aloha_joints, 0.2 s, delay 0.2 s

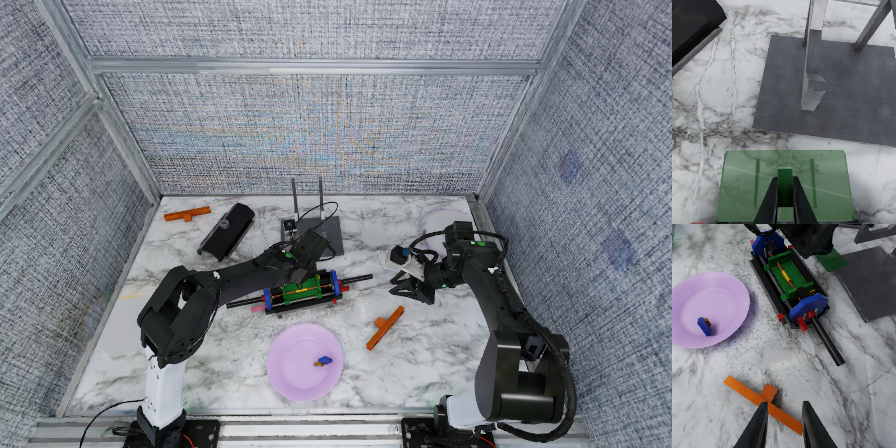R joints -4 85 66 -61 -48 -76, 287 -201 170, 17 73 -66, 97 -23 0, 26. L joints -41 117 84 -27 -35 -45, 426 57 86, 69 15 -71, 22 -98 0, 10. Camera -126 -51 887, 65 -1 -76, -1 -100 1
[-0.724, 2.045, 1.462, -0.470, -0.605, -0.780, 0.10, -0.067, 1.481, 1.144, -1.066, -0.836, -1.335, 0.28]

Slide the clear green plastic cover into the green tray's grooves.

[-0.740, 2.034, 1.443, -0.462, -0.615, -0.796, 0.00, -0.067, 1.481, 1.144, -1.066, -0.836, -1.335, 0.28]
